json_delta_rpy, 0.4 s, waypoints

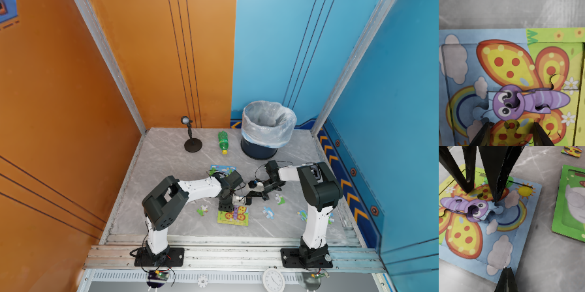R 271 -92 19, -20 80 -57, 97 24 0, 0. L 212 2 24, -3 -26 -97, -99 12 0, 39. Camera -122 48 897, 64 1 -77, 1 -100 -1

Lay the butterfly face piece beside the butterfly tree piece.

{"right": {"position": {"x": -3.9, "y": -7.3, "z": -12.4}, "rotation": {"roll": -4.0, "pitch": 0.8, "yaw": 0.0}}, "left": {"position": {"x": -2.2, "y": -0.8, "z": 2.4}, "rotation": {"roll": 0.3, "pitch": 0.2, "yaw": 0.2}, "grip": 0.38}}
